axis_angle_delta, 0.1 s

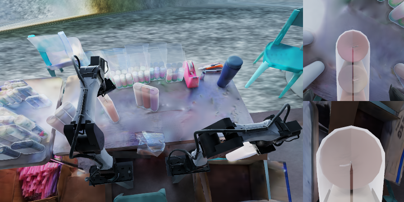R 31 -509 137, 0 -20 -98, -99 -13 2, 48. L 359 213 230, 28 17 -94, 51 -86 -1, 92. Camera -148 -11 941, 52 -3 -85, -10 -99 -3

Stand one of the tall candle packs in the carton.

right position: -1.5 -2.0 -0.9; rotation: -0.81 -0.58 0.03 3.0; gripper: 0.4
left position: 0.0 0.0 0.0; rotation: -0.56 0.18 -0.81 0.1
